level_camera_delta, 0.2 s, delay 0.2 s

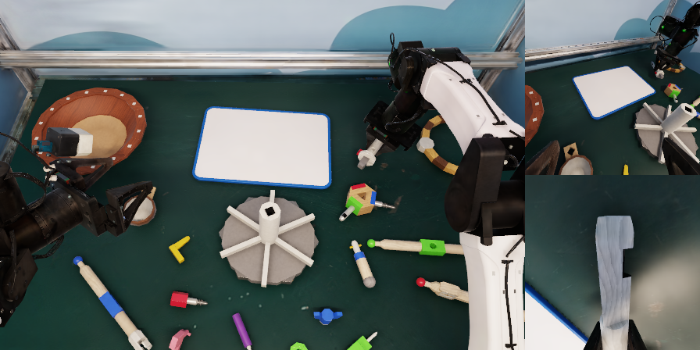R 251 664 505, -18 98 5, 78 18 -59, 19. L -212 506 325, 60 29 75, 80 -19 -57, 97. Camera 703, 1 84 54, 100 -1 0

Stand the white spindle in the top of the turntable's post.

R466441500530477493481
